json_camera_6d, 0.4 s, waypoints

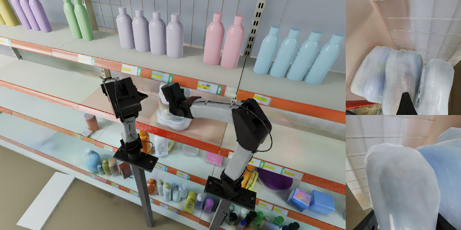R 16 -87 946, 0 -33 94, 2 94 33, 61. L -143 -102 1028, 81 -8 59, 29 -81 -51, 0. Camera 811, 0 -72 -69
{"right": {"position": [0.016, -0.087, 0.946], "rotation": [1.000, -0.016, -0.001, 0.016, 0.943, 0.334], "gripper": 0.061}, "left": {"position": [-0.143, -0.102, 1.028], "rotation": [-0.515, -0.583, 0.628, 0.293, -0.808, -0.511], "gripper": 0.000}}

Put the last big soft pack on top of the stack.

{"right": {"position": [0.015, -0.081, 0.947], "rotation": [1.000, -0.008, -0.003, 0.009, 0.947, 0.321], "gripper": 0.062}, "left": {"position": [-0.143, -0.101, 1.028], "rotation": [-0.518, -0.580, 0.628, 0.282, -0.810, -0.514], "gripper": 0.000}}
